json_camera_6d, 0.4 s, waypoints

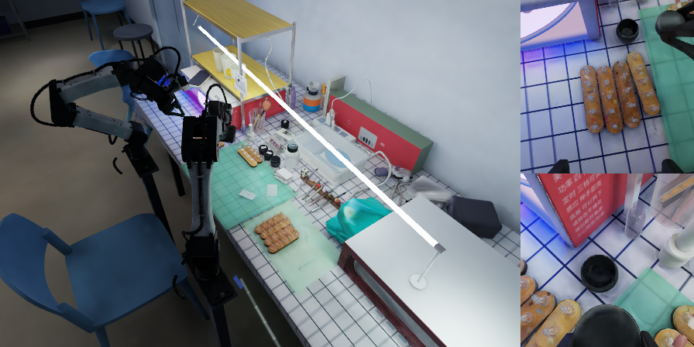R -135 -160 1341, 15 -2 99, 97 18 -15, 38. L -315 -249 1280, 57 39 72, 39 64 -66, 55. Camera 907, -1 -72 -70
{"right": {"position": [-0.135, -0.160, 1.341], "rotation": [0.174, -0.984, -0.046, 0.973, 0.179, -0.145], "gripper": 0.038}, "left": {"position": [-0.315, -0.249, 1.280], "rotation": [0.723, -0.657, -0.213, 0.389, 0.642, -0.660], "gripper": 0.055}}

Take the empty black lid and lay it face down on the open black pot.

{"right": {"position": [-0.133, -0.161, 1.350], "rotation": [0.160, -0.985, -0.069, 0.969, 0.170, -0.177], "gripper": 0.033}, "left": {"position": [-0.315, -0.249, 1.280], "rotation": [0.723, -0.657, -0.213, 0.389, 0.642, -0.660], "gripper": 0.056}}
